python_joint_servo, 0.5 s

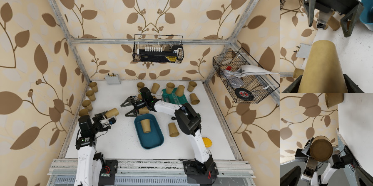R joints 42 130 94 10 -67 82, 311 173 160, -35 92 -16, -21 -24 -95, 93. L joints 15 37 22 -14 37 72, 263 275 166, 83 -38 -41, -55 -42 -73, 68. Camera -118 63 883, 63 1 -78, 1 -100 0
right.servo_j([0.728, 2.272, 1.641, 0.178, -1.174, 1.425])
right.gripper.move(0.093)
left.servo_j([0.266, 0.653, 0.384, -0.250, 0.639, 1.251])
left.gripper.move(0.068)

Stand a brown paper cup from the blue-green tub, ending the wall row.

right.servo_j([0.729, 1.997, 1.657, -0.729, -0.655, 0.854])
right.gripper.move(0.094)
left.servo_j([0.429, 0.948, 0.789, -0.869, 0.170, 1.827])
left.gripper.move(0.057)
